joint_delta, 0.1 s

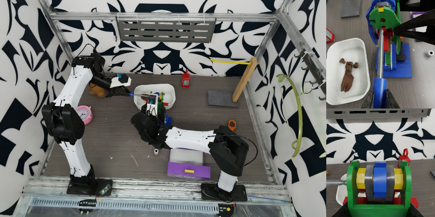R joints 65 100 66 6 68 26, 325 14 239, 98 -10 -18, -10 -100 -1, 59. L joints -4 111 112 -84 49 93, 370 147 257, 2 -76 -65, -98 11 -16, 15. Camera -169 -36 925, 56 2 -82, 4 -100 0

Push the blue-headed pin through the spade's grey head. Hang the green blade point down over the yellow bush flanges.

R500500500500500500460 L497480498507496496485
